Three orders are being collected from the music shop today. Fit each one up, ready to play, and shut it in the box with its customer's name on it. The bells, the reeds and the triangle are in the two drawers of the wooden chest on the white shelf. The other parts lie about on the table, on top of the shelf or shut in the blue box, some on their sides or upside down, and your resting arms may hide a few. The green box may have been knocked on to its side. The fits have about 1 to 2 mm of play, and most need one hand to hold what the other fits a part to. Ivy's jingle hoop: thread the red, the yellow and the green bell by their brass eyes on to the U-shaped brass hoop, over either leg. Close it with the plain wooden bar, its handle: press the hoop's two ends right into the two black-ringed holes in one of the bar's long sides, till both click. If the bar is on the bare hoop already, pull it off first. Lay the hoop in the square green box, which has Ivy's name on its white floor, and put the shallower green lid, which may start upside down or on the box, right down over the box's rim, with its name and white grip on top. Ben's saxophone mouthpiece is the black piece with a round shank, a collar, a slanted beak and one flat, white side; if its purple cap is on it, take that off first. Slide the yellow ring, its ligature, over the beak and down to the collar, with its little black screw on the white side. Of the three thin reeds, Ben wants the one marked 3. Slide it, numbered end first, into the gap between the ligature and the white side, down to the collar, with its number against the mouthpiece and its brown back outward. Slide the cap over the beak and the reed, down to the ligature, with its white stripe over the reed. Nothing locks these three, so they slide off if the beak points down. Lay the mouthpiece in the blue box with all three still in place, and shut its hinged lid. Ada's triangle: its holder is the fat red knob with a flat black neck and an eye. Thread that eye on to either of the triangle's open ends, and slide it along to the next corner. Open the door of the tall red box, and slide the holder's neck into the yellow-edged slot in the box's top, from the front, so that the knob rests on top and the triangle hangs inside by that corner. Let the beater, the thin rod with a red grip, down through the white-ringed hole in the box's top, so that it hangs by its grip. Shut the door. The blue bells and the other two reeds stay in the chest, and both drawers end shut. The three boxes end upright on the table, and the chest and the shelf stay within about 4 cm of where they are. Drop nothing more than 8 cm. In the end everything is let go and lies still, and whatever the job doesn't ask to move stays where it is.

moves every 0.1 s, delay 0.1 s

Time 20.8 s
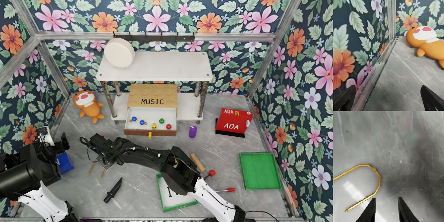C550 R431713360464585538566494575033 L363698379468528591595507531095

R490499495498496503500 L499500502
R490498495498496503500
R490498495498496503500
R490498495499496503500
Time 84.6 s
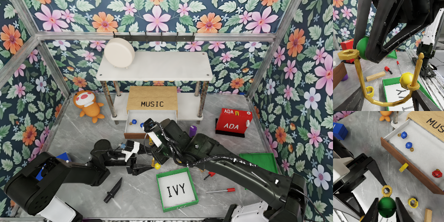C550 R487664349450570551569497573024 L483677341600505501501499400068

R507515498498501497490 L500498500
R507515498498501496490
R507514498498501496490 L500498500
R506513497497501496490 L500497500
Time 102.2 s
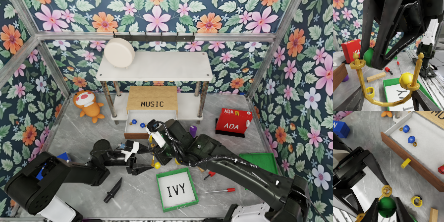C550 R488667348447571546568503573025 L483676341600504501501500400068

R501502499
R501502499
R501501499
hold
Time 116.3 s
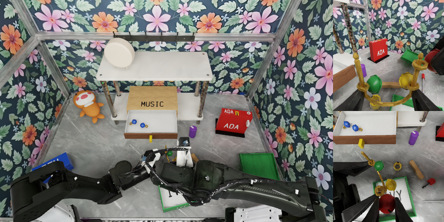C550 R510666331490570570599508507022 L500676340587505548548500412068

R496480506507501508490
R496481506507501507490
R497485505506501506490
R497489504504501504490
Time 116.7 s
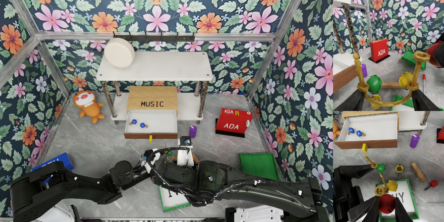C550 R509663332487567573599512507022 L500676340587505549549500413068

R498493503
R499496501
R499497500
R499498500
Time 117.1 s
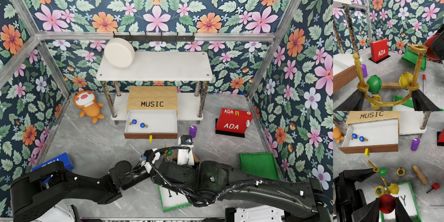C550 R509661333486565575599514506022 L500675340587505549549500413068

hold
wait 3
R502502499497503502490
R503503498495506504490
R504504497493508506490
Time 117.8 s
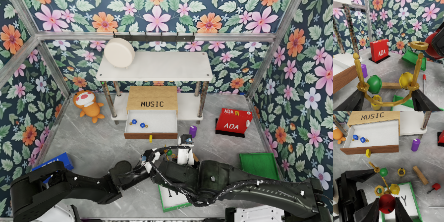C550 R509660333485564575599516506022 L500675340587505549549500413068

R504506495491510507490
R502507495491508505490
R501507495492507504490
R500509496493504502490
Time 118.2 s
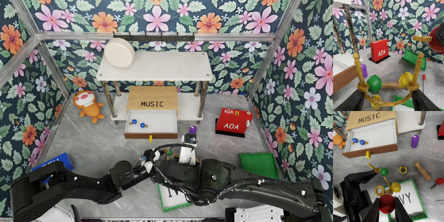C550 R509659332486566574597523498022 L500675340587505549549500413068

R500510497495502501490
R501511498496501500490
R501513498496501499490
R500514498496501499490
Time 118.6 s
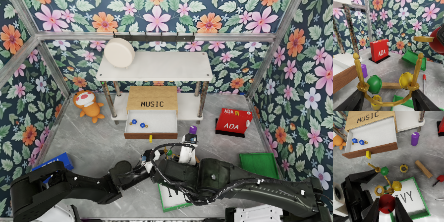C550 R508659332486567573597525496022 L500675340587505549549500413068

R500516498496501499490
R500519498496500499490
R500521498496500499490
R501519498496500499490
R502517498497500499490
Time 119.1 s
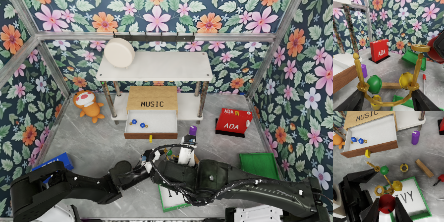C550 R508661332486567573597525496022 L500675340587505549549500413068

R503517497497501499490
R505518497496501498490
R505518497496500497490
R505517497496500497490
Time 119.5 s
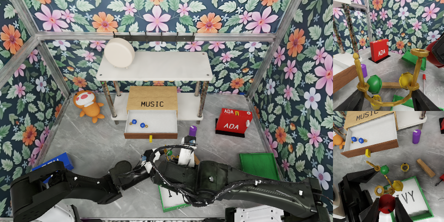C550 R508662332485567573596527496022 L500676340587505549549500413068

R504517497496500497490
R504516497496500496490
R505516497496500496490
R505516497496500496490
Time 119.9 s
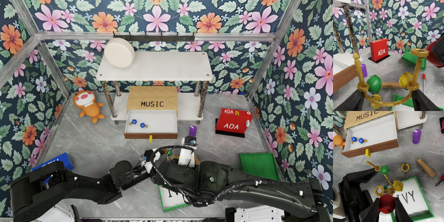C550 R508663332484567573596527496022 L500676340587505549549500413068

R504515497496500496490
R504512497496500497490 L500496500
R503510497496500497490 L500494500502500497490
R503509497497500497490 L500493500502500497490
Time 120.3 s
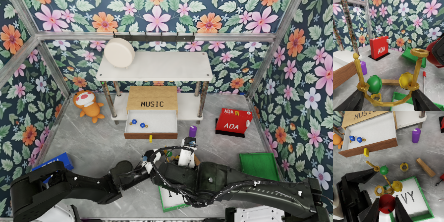C550 R508664332485567573596526495022 L500678340587508549549500413068

R503508497497500497490 L500492500502500496490
R503507497498499497490 L500491500502500496490
R502506497498499497490 L500490500502500496490
R502505498498499497490 L499490500502499496490
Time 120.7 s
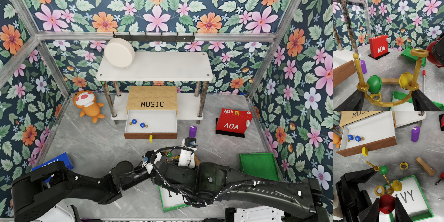C550 R508665332486568572596526495022 L500678340587509548549500413068

R501504498 L499488500503499495490
R501503498 L499488500503499496490
R502503499 L500488501502499496490
R502503499 L500489501502499496490
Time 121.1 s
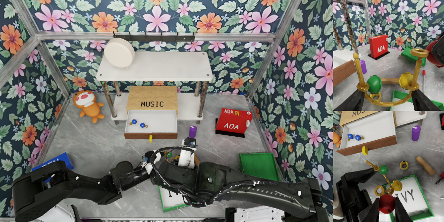C550 R508665332485568572596526495022 L500679340587509548549500413068

R502503499 L500489501502499496490
R505498498499500496490 L500489501502499496490
R508494498498500494490 L500489501502499496490
R507484498498499495490 L500489502502499496490
R505476499499499497490 L500491501501500497490
R500474503503500502490 L500506501
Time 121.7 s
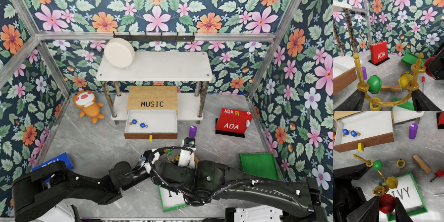C550 R509666330489572568598520494022 L500672340587499549549500413068

R497474505505501506490 L499524502495499509490
R498483505506501505490 L500532503494499511490
R498487505506501504490 L500533503494499512490
R499489504505500504490 L500532503494500512490
R499489504505501504490 L500532503494500511490
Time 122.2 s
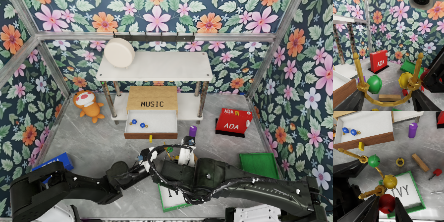C550 R509665330489573567598520494022 L501668339587493548548500412068

R498487504506501505490 L500530502494499510490
R498484505506501505490 L499526503495499509490
R498484505506501505490 L499524503495499508490
R498483506506501505490 L499520503496499507490
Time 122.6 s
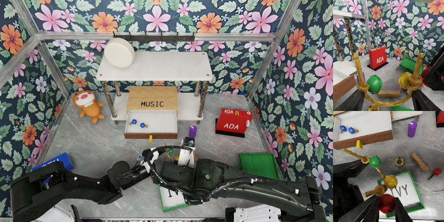C550 R510666330490574567598519494022 L501671339588498548548500412068

R497483505506501505490 L498515502497498505490
R498484505506501505490 L498508502499498503490
R498484505505501505490 L498502502
R498486504504501505490 L499498501
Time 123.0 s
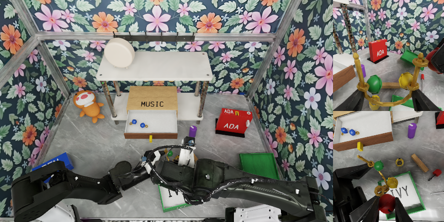C550 R510665330489572568598520494022 L500676340588505548548500412068

R498489503504500503490 L500496500
R499490503503500503490 L500498500
R499492503503500502490
R499495502
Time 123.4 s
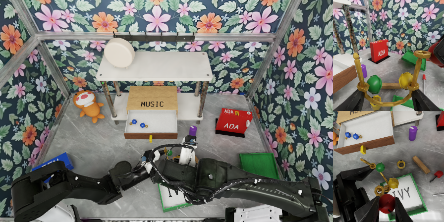C550 R509662331487570570597523494022 L500676341586505550550500414068

R498502501 L504496494501504498490
R497506500 L506494491501505498490
R497506500 L506493491501505498490
R497506500 L505493493501504497490
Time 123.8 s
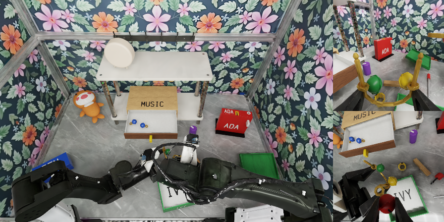C550 R510660331487569571597524495022 L499677342585506553553500415068

R498504499 L504493494501504498490
R499503499 L503493495501503498490
R499503499 L502493497501502498490
R499503499 L501493499
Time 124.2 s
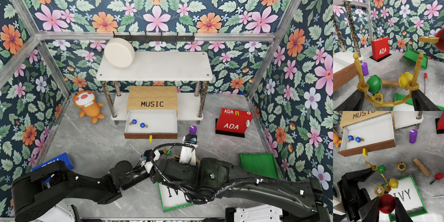C550 R509661332487569571597523495022 L500677341586506550550500413068

R499503499 L500493500
R500503499 L500494501
R500503499 L500494501
R500503499 L500494501
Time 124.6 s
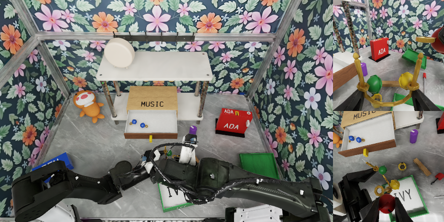C550 R509661332487569571597524495022 L500677341587506549549500413068

R500502499 L500495501
R500502499 L500496501
L500497501
L500498501
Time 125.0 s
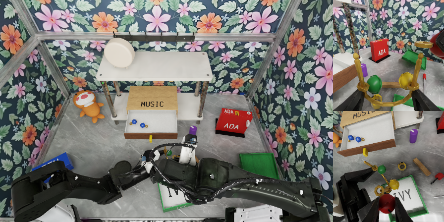C550 R509661332487569571597523495022 L500676341587505549549500413068

L500498501
L500498501
hold
hold
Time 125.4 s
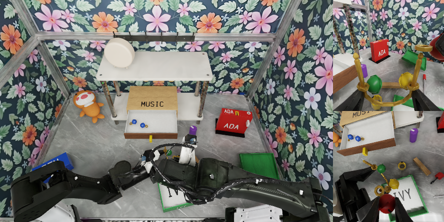C550 R509662331487570571597523495022 L500675341587504549549500413068

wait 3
R501499501
hold
R500500501
R499501501501500501490
R499503501
R499504501
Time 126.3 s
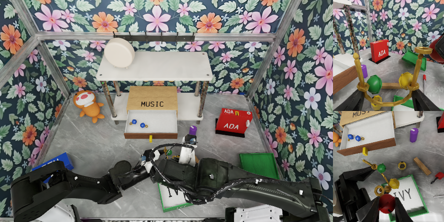C550 R509662331487570571597523495022 L500675341587504549549500413068

R499504501
R498504501
R499503501
R500503501
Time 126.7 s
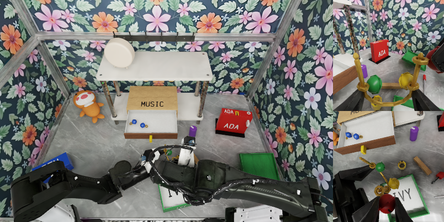C550 R509665331488570570597523495022 L500675341587504549549500413068

R501503500
R502504500
hold
R501498500
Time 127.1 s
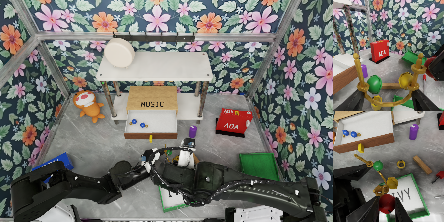C550 R509667331488570570597522495022 L500675341587504549549500413068

R500496500
R500496500
R501496500
R501496500
R501497500
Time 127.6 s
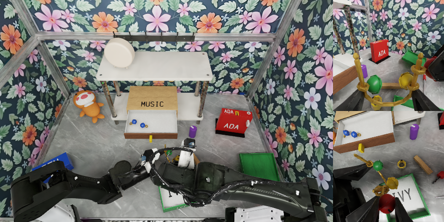C550 R509667331487570570597523495022 L500675341587504549549500413068

R500498501
hold
hold
hold
R500499501500500499514
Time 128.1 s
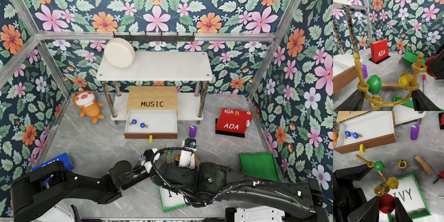C550 R509667331486569571597524495022 L500675341587504549549500413068

R501499501500500499514
R501499501500500499510
hold
hold
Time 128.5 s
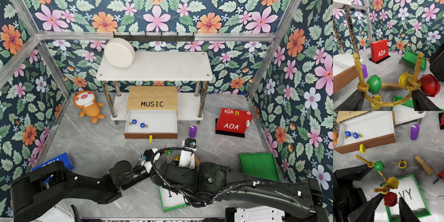C550 R509667331486569571597524495035 L500675341587504549549500413068

hold
hold
hold
hold
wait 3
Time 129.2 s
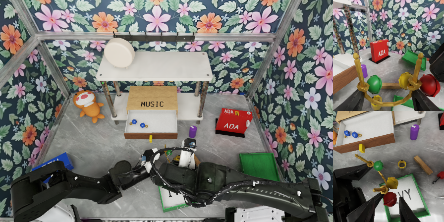C550 R509667331487570571597523496035 L500675341587504549549500413068

hold
hold
hold
hold
R501496493500499498511
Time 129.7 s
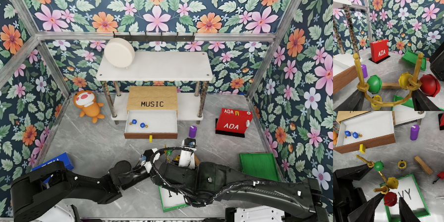C550 R509666331486569571597523496035 L500675341587504549549500413068

R504493486499497497511
R506495488498488495506
R509500493497479493500
R517512506497471492500
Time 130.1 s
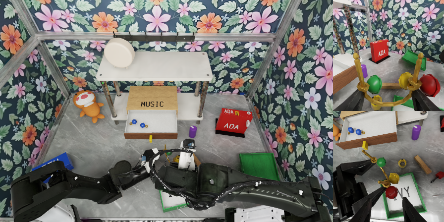C550 R509664329484570569598520502045 L500675341587504549549500413068

R523524516497466490500
R526535523498466489500
R520537524499465491500
R516540525500466492500
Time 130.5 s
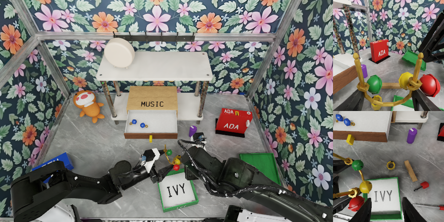C550 R524670337480575564598510519045 L500675341587504549549500413068

R514540527502468494500
R513542528503470495500
R514543529504472496500
R515544530504475496500
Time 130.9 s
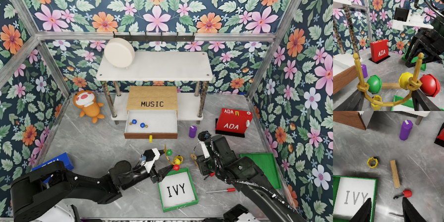C550 R538685346480580557594499534045 L500675341587504549549500413068

R516545530503478496500
R512540526502483498500
R509534523502488500500
R498526514501492502500
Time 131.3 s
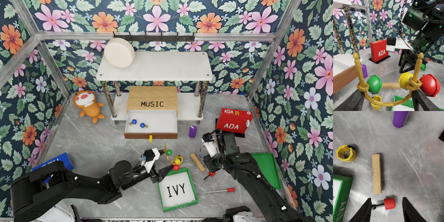C550 R548702354482586548589494545045 L500675341587504549549500413068

R492521506500496504500
R489513501500497505500
R491508499501498505500
R491504499501498505500
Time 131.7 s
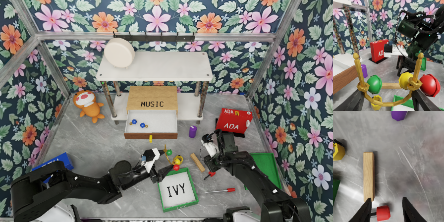C550 R549708356482587547588493547045 L500675341587504549549500413068

R491504498501498505500
R491504497500498505500
R491505497500498505500
R492503497500498505500
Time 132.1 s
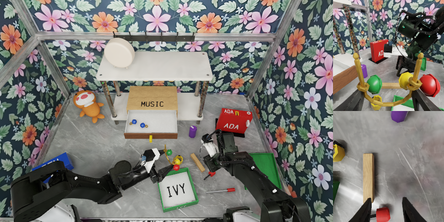C550 R549708356481586547588493548045 L500675341587504549549500413068

R494501499500499504500
R496499500500499503500
R498499500
hold
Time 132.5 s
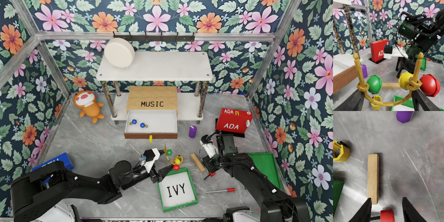C550 R547709356477585547587496549045 L500675341587504549549500413068

hold
hold
hold
R497502504502503500493
R492503508504506500493
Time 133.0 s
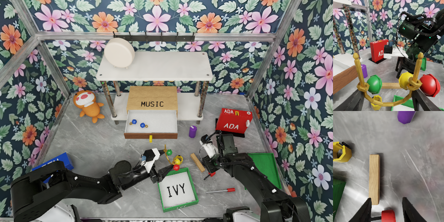C550 R547709356476585547587497549044 L500675341587504549549500413068

R484508508504505500495
R480512509504505500500
R487510508503504499500
R493511510503503499500
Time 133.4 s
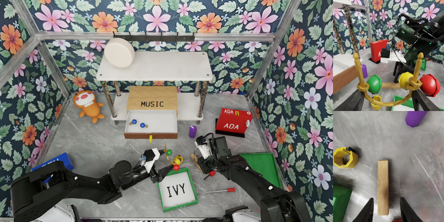C550 R540712356475584548587498549039 L500675341587504549549500413068

R496511512504502499500
R497510510503501498500
R497510509
R499508510502501498500
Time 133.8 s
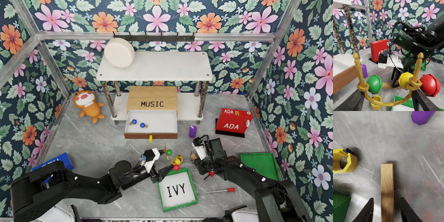C550 R538716358476584549588498548039 L500675341587504549549500413068

R500509509
R501508507
R501507504501501498500
R501507503500501498500
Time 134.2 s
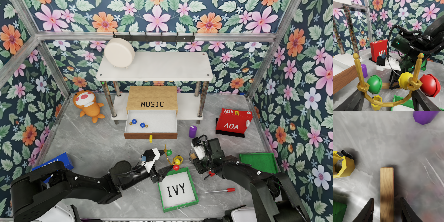C550 R537719359476584549588497548039 L500675341587504549549500413068

R502509501499500497500
R502510500498500497500
R502507500
R502504501
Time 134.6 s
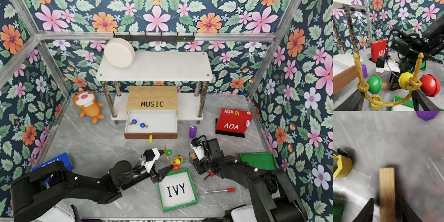C550 R537721359476585547588498548039 L500675341587504549549500413068

R502502501
R502502501
R502502501
R502502501
R502502501
R501501500
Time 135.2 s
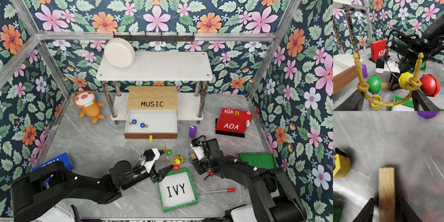C550 R537721359477585547588497548039 L500675341587504549549500413068

R501501500
hold
hold
hold
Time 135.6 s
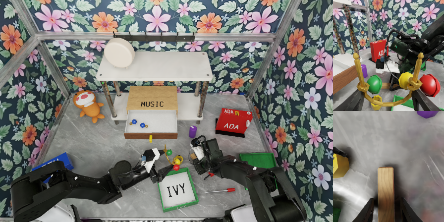C550 R538721359478585547588496548039 L500675341587504549549500413068

hold
R500500500500500500461
R500500500500500500461
R500500500500500500481
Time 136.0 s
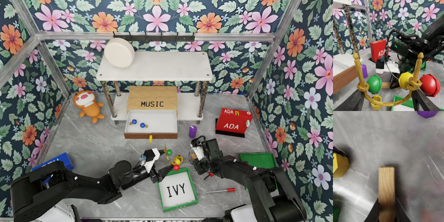C550 R538721359478585547588496548019 L500675341587504549549500413068

R500500500500500500481
R500500500500500500481
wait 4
R502496493497500499490
R505493486493501498490
R505479483492502497490
R504466484491504497490
R494450487495505498490
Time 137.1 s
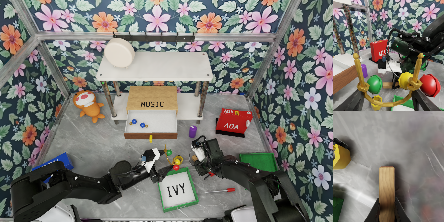C550 R539719356480588543588497548019 L500675341587504549549500413068

R487442487497506498490
R480442482497505498490
R479443481496506498490
R479444481496506498490
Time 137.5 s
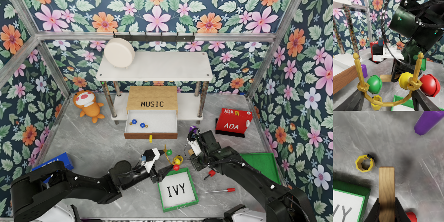C550 R531701354480587544587496548019 L500675341587504549549500413068

R480443481497506498490
R481443480498506497490
R481443480497505497490
R482445481497505496490
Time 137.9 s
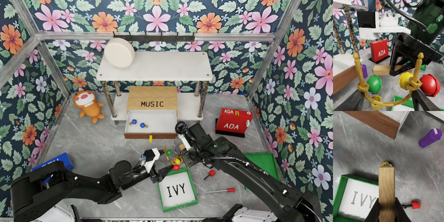C550 R520682350479587545587496550019 L500675341587504549549500413068

R483447482497506496490
R481446484498505498490
R479445486500504499490
R480459491501503501490
